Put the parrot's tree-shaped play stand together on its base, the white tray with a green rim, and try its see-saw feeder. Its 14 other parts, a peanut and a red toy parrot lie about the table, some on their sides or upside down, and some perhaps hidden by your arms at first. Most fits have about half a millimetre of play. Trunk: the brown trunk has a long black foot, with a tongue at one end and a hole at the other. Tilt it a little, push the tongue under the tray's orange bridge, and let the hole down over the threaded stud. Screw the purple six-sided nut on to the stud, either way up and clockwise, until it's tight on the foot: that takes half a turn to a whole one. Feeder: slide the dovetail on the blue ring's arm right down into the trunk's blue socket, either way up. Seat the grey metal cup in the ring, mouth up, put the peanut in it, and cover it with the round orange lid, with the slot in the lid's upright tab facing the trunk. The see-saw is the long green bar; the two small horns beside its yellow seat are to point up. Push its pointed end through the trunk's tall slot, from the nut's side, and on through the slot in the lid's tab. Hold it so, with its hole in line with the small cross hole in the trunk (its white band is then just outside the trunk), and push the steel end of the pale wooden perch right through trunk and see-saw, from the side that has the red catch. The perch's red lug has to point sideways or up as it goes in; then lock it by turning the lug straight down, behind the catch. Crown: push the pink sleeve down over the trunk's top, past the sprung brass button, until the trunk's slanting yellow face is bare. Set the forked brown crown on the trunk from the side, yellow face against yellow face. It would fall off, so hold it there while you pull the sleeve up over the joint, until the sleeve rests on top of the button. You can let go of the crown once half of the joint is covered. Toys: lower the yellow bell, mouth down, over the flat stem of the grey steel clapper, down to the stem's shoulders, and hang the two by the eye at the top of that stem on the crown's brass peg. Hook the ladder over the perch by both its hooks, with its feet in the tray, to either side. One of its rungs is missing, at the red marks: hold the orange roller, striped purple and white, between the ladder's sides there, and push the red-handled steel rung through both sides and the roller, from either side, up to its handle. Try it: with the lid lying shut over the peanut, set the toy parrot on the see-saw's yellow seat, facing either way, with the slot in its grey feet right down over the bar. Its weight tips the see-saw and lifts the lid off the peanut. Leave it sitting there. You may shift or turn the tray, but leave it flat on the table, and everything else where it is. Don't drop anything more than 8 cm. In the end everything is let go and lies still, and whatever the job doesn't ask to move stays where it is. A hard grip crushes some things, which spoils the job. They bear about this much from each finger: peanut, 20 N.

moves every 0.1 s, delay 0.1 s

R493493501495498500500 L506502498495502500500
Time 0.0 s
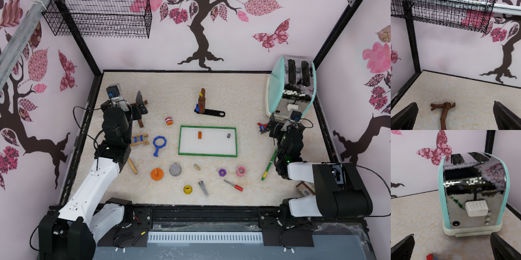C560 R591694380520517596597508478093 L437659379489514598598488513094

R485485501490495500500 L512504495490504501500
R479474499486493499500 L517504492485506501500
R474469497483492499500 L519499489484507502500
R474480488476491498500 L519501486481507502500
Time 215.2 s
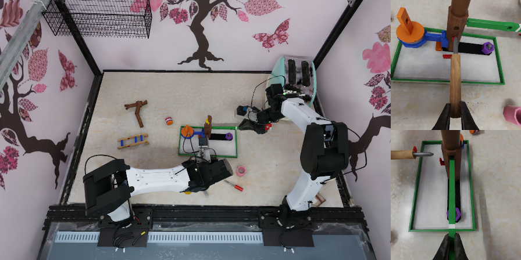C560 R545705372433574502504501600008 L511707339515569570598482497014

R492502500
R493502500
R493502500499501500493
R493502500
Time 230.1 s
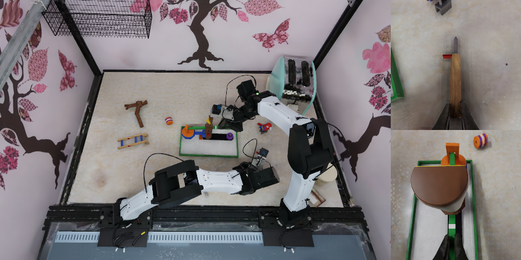C560 R524705373438578499503503600008 L559723336534572561588500452014

R518498499 L465471504499488494490
R518498499 L462476503499487495490
R518499499 L458479504499485495490
R518498499 L455480503499485495490
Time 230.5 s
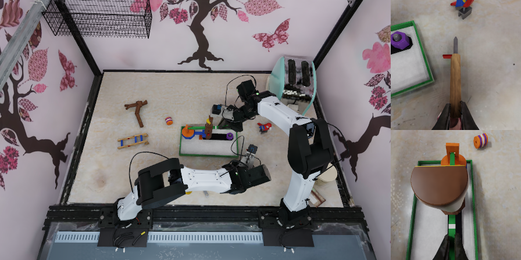C560 R524705373438578499503503600008 L549717335531572562591495460014

R518498499 L454478504500484494490
R518499499 L454477504501483494490
R518499499 L453479503501483494490
R518499499 L452480505501483494490
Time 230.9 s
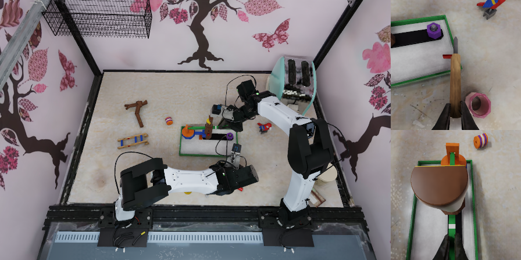C560 R524705373438578499503503600008 L536713334527572564595490471014

R518498499 L454482507502483495490
R518498499 L458484508502485496490
R518498499 L467486508502487497490
R518499499 L471488508502489497490
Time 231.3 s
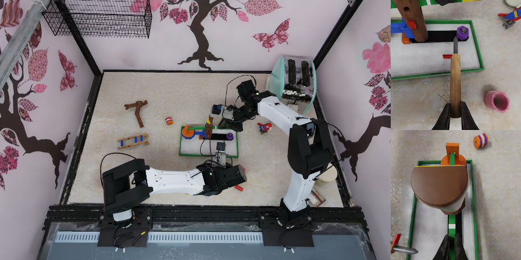C560 R524705373438578499503503600008 L524710334522572566597485483014

R518498499 L475489509502490498490
R518498499 L477490509502492498490
R518499499 L480489509502493499490
R518499499 L482490508502493499490
